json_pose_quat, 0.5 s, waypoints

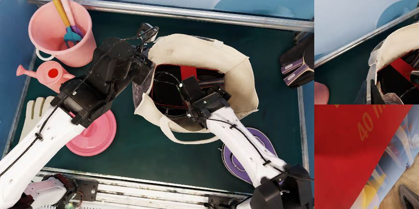R 363 -183 92, 41 -43 -80, 66 -47 59, 97. L 426 68 300, 80 -33 -51, -47 -86 -18, 8. Camera 150 7 803, 25 2 -97, 11 -99 1
{"right": {"position": [0.363, -0.183, 0.092], "rotation": [0.299, 0.851, 0.422, 0.095], "gripper": 0.097}, "left": {"position": [0.426, 0.068, 0.300], "rotation": [0.046, 0.829, -0.257, 0.494], "gripper": 0.008}}

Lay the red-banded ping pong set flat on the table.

{"right": {"position": [0.377, -0.178, 0.140], "rotation": [0.310, 0.816, 0.464, 0.150]}, "left": {"position": [0.423, 0.076, 0.295], "rotation": [0.031, 0.837, -0.254, 0.483], "gripper": 0.000}}
